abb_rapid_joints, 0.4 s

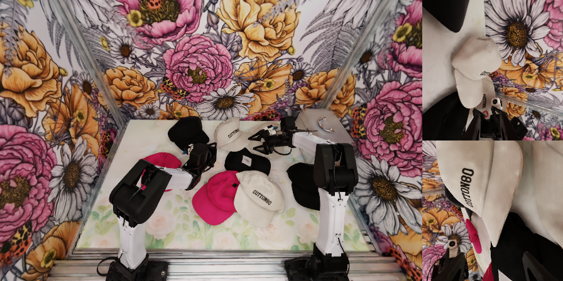R joints 1 133 97 -23 -52 42, 522 -158 79, 30 80 -53, -26 -46 -85, 66. L joints -31 115 57 40 -5 -101, 470 36 121, 86 -41 -30, 34 1 94, 24. Camera -61 58 795, 64 -1 -76, -1 -100 0
T_ROB_R: MoveAbsJ [1.3,132.6,96.9,-22.9,-52.0,42.1], vmax, fine, tool0;
T_ROB_R: g_MoveTo 66.2;
T_ROB_L: MoveAbsJ [-30.9,114.6,56.6,40.4,-5.3,-100.7], vmax, fine, tool0;
T_ROB_L: g_MoveTo 24.4;

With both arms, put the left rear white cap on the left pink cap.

T_ROB_R: g_MoveTo 66.4;
T_ROB_L: MoveAbsJ [-31.8,119.4,57.3,47.2,-5.7,-104.4], vmax, fine, tool0;
T_ROB_L: g_MoveTo 24.5;
